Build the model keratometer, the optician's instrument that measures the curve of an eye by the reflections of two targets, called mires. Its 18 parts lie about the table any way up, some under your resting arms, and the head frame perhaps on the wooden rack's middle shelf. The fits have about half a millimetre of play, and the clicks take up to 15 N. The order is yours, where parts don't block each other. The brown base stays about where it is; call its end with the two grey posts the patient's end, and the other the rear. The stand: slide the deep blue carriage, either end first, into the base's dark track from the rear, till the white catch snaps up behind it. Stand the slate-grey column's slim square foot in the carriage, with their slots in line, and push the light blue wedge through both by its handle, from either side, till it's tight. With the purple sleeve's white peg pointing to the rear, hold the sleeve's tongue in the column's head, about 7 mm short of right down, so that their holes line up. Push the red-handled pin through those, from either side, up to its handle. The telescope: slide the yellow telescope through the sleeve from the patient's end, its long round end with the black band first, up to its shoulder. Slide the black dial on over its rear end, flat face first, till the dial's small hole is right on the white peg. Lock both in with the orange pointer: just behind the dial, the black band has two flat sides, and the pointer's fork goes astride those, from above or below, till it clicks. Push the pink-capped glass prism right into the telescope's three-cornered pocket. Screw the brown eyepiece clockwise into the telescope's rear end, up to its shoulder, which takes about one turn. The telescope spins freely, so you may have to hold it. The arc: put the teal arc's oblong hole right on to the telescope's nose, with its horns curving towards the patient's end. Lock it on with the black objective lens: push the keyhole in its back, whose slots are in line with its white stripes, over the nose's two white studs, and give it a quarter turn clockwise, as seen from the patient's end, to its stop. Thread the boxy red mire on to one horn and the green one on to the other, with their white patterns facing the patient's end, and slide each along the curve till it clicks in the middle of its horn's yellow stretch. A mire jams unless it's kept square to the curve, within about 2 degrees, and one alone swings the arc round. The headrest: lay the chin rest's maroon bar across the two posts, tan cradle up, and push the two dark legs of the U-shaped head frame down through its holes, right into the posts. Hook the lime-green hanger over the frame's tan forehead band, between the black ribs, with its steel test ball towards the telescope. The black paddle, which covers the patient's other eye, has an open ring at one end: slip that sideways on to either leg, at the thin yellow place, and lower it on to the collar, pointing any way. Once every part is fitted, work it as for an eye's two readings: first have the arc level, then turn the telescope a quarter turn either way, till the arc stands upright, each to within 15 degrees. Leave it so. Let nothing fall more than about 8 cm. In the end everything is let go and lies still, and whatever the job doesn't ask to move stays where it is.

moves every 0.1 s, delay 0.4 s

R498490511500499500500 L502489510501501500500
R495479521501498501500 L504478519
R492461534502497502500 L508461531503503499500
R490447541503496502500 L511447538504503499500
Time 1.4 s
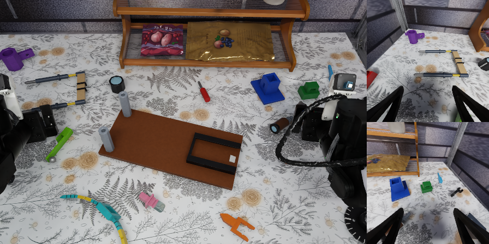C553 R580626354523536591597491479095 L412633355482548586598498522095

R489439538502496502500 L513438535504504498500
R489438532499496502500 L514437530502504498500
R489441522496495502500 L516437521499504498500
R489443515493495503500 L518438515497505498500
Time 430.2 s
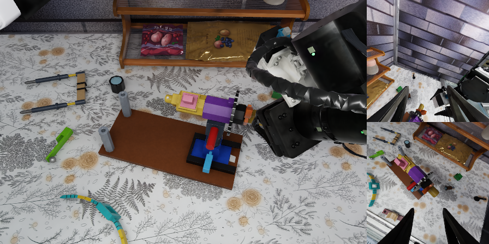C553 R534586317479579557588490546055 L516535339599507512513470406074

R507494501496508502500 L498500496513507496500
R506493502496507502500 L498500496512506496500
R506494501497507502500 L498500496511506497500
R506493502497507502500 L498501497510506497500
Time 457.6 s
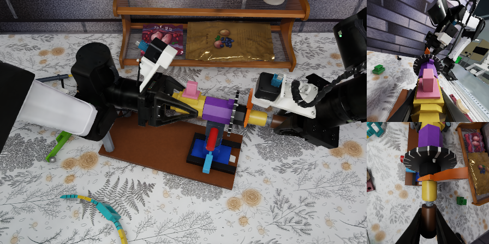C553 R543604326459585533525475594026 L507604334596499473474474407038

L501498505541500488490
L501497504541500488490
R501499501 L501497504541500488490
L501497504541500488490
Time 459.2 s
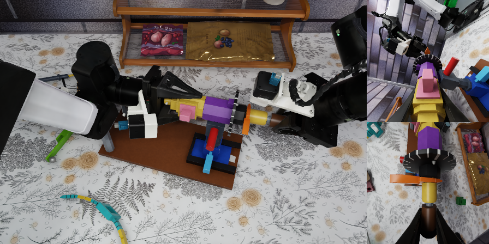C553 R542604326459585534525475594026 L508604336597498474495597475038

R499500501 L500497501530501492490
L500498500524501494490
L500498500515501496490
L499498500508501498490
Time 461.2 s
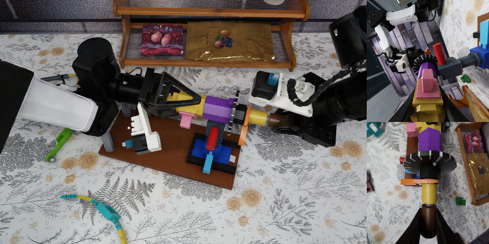C553 R542604326459585534525475594026 L508603336596499473511592536038

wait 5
R500500500500499500514
R500500500500499500514
R500500500500500500512
R502506497
R502507497
R502507497
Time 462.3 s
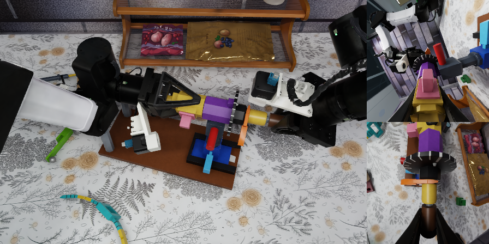C553 R542604326459585534525475594026 L508603336596499473511592536038

R502507497
R502506497
R502506497 L500500502495499501490
R502506497 L500501502490499502490
R502506497 L500501502482499505490
R502505497 L500501502475499507490
R502503497 L500502503468499509490
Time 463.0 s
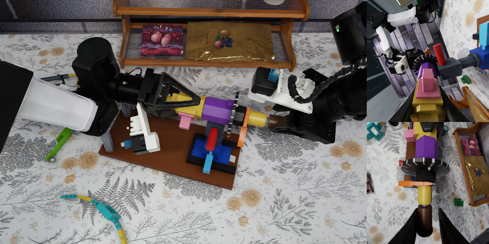C553 R541602327458584535525473593038 L508603336596499472512592536038

R502502497 L501502503462499511490
R502502497 L500502503458499512490
R502502497 L500503502456500512490
R501502497 L500503502455500513490
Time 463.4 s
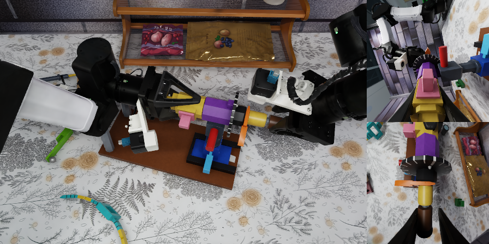C553 R541603327458584535525474593038 L508603336596499472506598519038

R501502497 L500502502456500512490
R501501498 L500502502456500512490
R500501498 L500502502456500512490
L500502502457500512490
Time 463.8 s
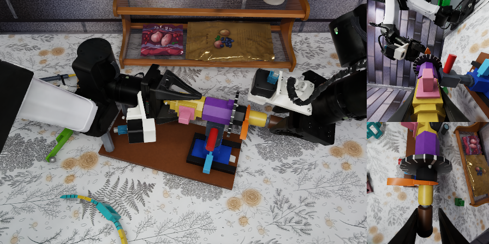C553 R541603327459584535525474593038 L508603335596499472495597478038

L500502502458499512490
L500502502458499512490
L500501502457499512490
L500501501456499513490
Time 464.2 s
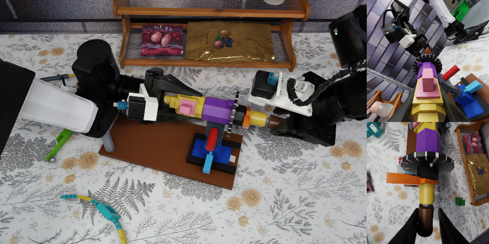C553 R542604327459585534525474593038 L508604335596499472482576438038

L500501501456499513490
L500501502456499513490
L500500502455499513490
L499500502454499513490
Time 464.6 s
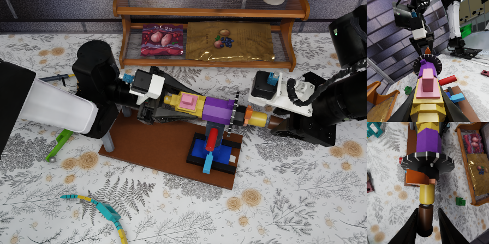C553 R542604326459585534525474593038 L508604335596499472475546415038

L499500502454499513490
L499500502456498513490
L499500502457498513490
L499499502457498513490
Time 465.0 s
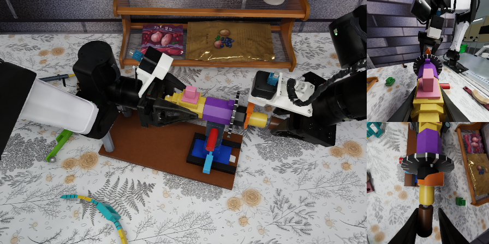C553 R542604326459585534525474593038 L508604334596499471471497404038

L499499502455498513490
L499499502455498513490
L499499502455498513490
L499499502456498513490
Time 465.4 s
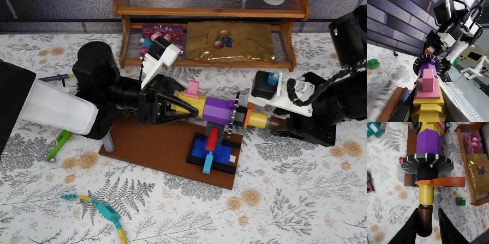C553 R542604326459585534525474593038 L508604334596499471474452416038

L499499503456498513490
L499499503458498512490
L500499503461498511490
L500499503468498509490
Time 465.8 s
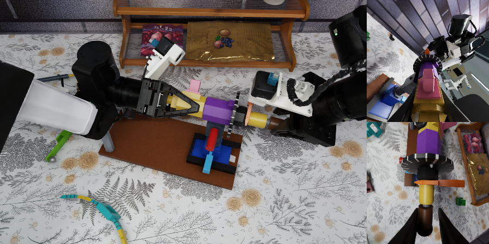C553 R542604326459585534525475593038 L507604334596499471483418446038

L500499503475498507490
L500500503485498504490
L500500503492498502490
R500500500500499500462 L500500503497498500490
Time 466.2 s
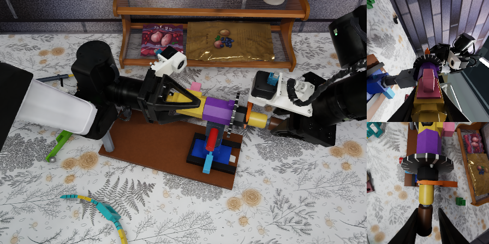C553 R542604326459585534525475593038 L507603334596499471494402483038

R500500500500499500462 L500500503
R500499502501500500476 L499500502
R500499502502500500477 L499500502503498499490
R500499502502500500477 L499500502503498498490
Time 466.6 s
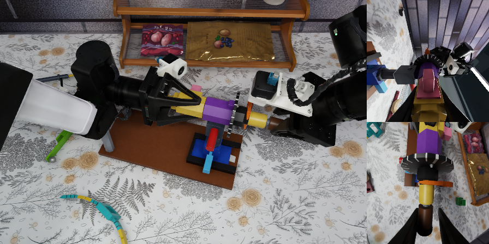C553 R542604326459585533525475594032 L507603334596499471499400501038

R500499502 L500500502503498498490
R500499502 L500500503503499499490
R500499502 L500500503
R500500502 L500501503
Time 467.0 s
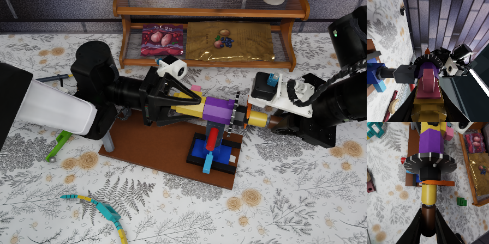C553 R541604326459585533525476594025 L507603334596499471500400503038

R501499502 L500501503
R501500502 L500500503
L500500503
L500500503
